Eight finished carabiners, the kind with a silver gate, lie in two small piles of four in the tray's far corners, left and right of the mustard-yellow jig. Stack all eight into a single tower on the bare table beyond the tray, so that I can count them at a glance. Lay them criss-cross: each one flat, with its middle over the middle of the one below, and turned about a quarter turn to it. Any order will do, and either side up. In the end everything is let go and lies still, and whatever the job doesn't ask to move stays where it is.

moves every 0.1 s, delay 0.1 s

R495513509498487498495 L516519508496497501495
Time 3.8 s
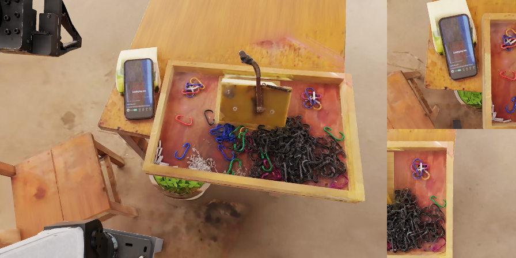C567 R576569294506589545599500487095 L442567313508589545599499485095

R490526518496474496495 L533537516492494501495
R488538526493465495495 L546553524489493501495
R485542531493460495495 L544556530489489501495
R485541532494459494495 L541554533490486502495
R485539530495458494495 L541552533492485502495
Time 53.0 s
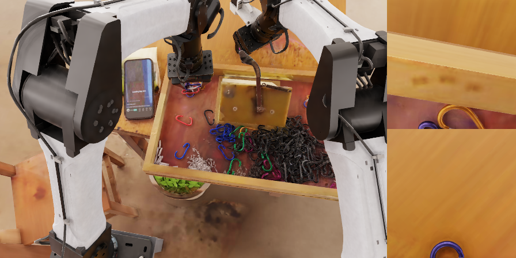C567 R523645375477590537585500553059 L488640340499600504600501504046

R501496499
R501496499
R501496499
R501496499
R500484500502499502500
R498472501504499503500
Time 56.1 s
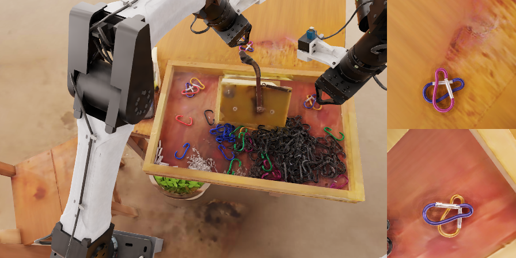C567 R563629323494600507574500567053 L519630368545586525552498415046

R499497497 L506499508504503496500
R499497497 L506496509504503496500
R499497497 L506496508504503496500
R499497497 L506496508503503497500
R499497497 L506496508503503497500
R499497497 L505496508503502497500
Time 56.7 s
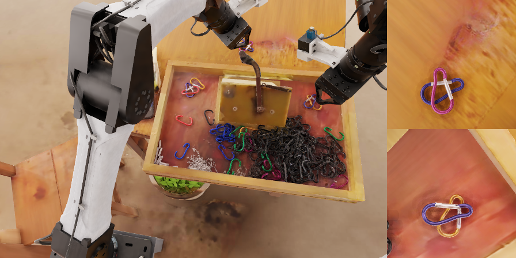C567 R563629323494600507574499567053 L519631368545586525551498414046

R499497497 L505496507503502497500
R500497497 L505496506503502497500
R500497499 L505496507503502497500
R500497500 L505496507503502497500
R500497501 L505496507503502497500
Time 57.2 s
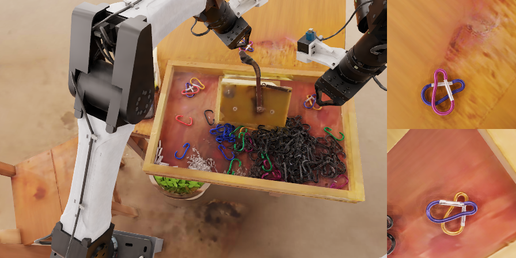C567 R562629322494600505574501567052 L519631368545586525551498414046

R500497501 L505496506503502497500
R500497501 L505496506503502497500
R500497501 L505496506503502497500
R501497501 L505496506503502497500
R501497501 L504496506503502497500
R500497501 L504497505502502497500
R500497501 L503498505502502498500
R500497501 L502498505
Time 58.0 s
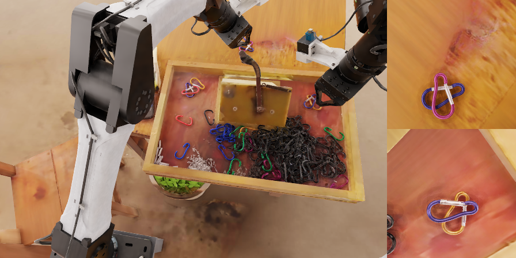C567 R562629322494600505574501567052 L520630369546585526551498414046

R501497501 L502498505
R501497501 L502497505
R501497501 L502497505
R501497501 L502497505
R500497501 L501497504
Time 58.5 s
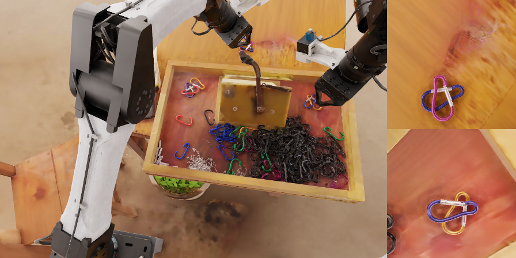C567 R562629322494600505574501567052 L520631369547584526550499413046

R500497501 L501498503
R501497501 L500498503
R500497501 L500498503
R500497501 L500498502
R501497501 L500498502
R501497501 L501498502
R500497501 L501498502
R500497501 L500498502
R500497501 L500498502
R501497501 L501498502
R501497501 L501498502
R499496505507500504500 L510501506500499499500
R497494509514499509500 L519504509499499498500
R494498512518499513507 L520510510
R492503516520499515507 L516517504497499499500
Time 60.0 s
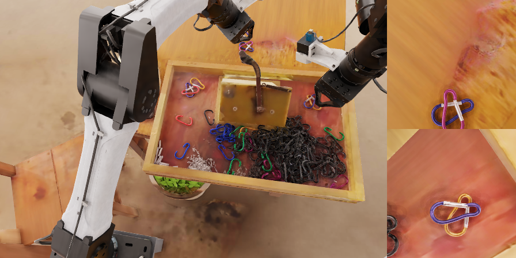C567 R561629321491599509573500568054 L523630374549582528550500413046

R493508519518499514507 L510523497496499501500
R492510519515498512500 L506523496496499502500
R493505518513499509500 L504516497
R495505515509499506500 L502509500
R497507511506500505500 L501503501501499501500
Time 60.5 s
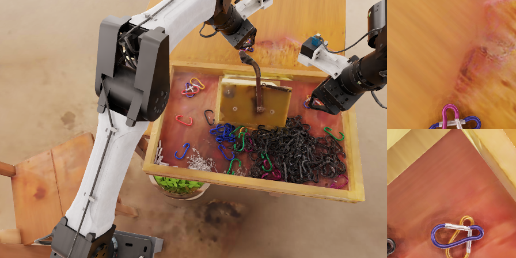C567 R559632324480595522573499569061 L525638374548584525550498413046

R498509508504500504500 L500501502
R498513505502500503500 L499502502
R499515502500500503500 L498504502
R499517502499500503500 L498505501
R499517501499500503500 L498506500
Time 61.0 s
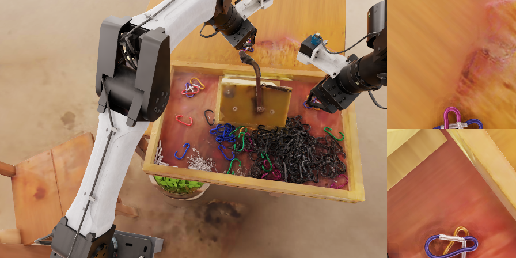C567 R559633326479594526572497569061 L525638375548584526550498413046

R497517501498501503500 L499505499
R496515500498502502500 L501505497500501500500
R496514501498502502500 L501505497
R498513500498502502500 L500505497
R498513500498502502500 L501501498
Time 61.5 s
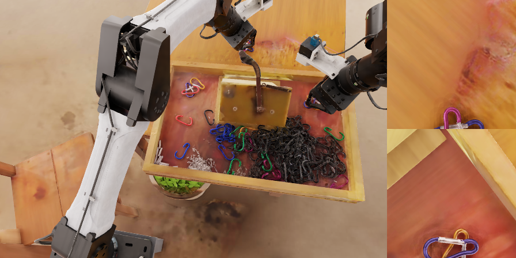C567 R559634326479594526572498569061 L525639375548584526550499413046

R498513500498502502500
R498513500498502502500 L501500498
R498513500498502502500 L501500498
R498513500498502502500 L501500498
R498512500499502502500 L501501498
R498507500 L501501498
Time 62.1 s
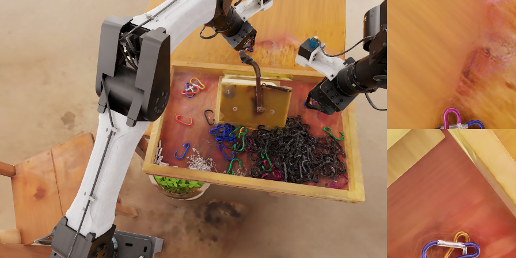C567 R559636326479595525573499568061 L525639375548583526550499413046

R498502501 L501500498
R499499503 L501500498
R499499502 L501500498
R498499501 L501500498
L501500498
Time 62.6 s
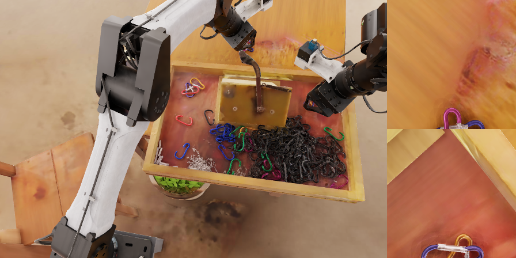C567 R559637326479595525574499567061 L525640375548583526550499413046

L501500498
R498499501
R498499501
L501499499
hold
R498502501 L501499498
R497505502 L501501497
R497507502 L501501498
R497509502 L502498499
R498510501 L503494501501500499514
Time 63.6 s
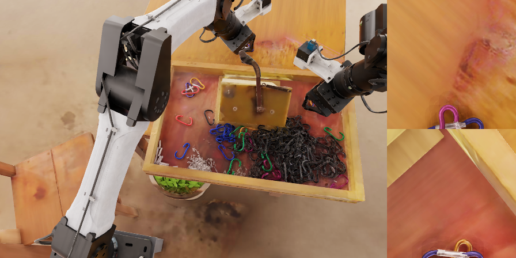C567 R558638326478594525574499568061 L525642374548584525549498413046

R499509501 L502494500501500499514
R500506501 L502494500501500500508
R500503501 L502494500
L502494500
L502494500
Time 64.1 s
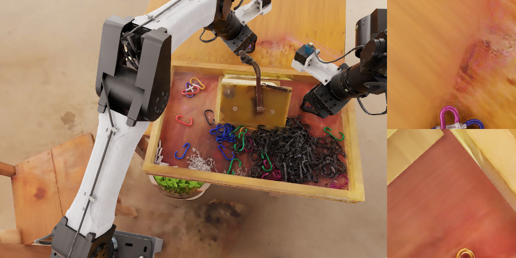C567 R558641327478594525574499568061 L525642374548584525549498413059

L502481502502499498500
L502469503503497496500
L502463503504497494500
L503457502505498493500
L500452499504498494500
L496449496503498496500
L483451488500494502500
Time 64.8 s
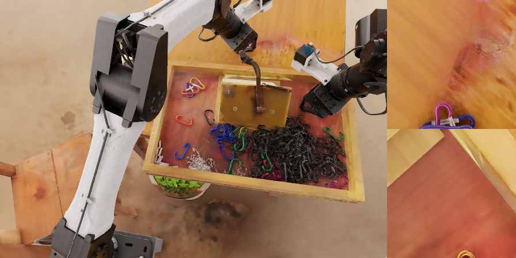C567 R558641327478594525574500568061 L525638373550583526550497413059

L471455479496490507500
L455461465491486513500
L444465456488483517500
L435471449486481519496
L431475446485480520500
